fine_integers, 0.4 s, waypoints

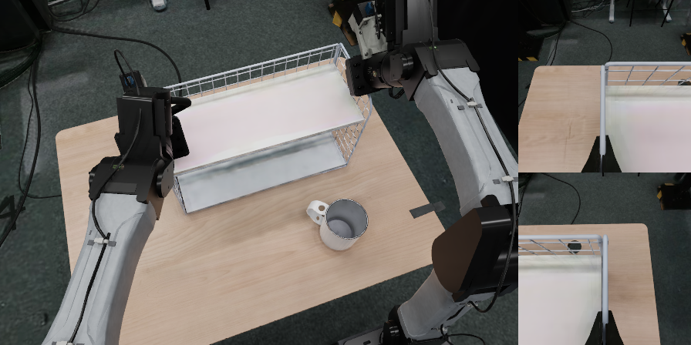R 468 -304 242, 63 1 -77, 0 -100 -2, 4. L 466 92 240, 75 0 -66, 0 -100 0, 3. Camera 59 30 812, 42 -14 -90, -32 -95 0
46828,-30377,24198,-29439,38,-10527,383,46562,9151,23951,-28588,-72,-13010,308

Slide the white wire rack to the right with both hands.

46762,-30438,26862,-29480,-37,-10513,0,46472,9097,26451,-28627,33,-12976,0
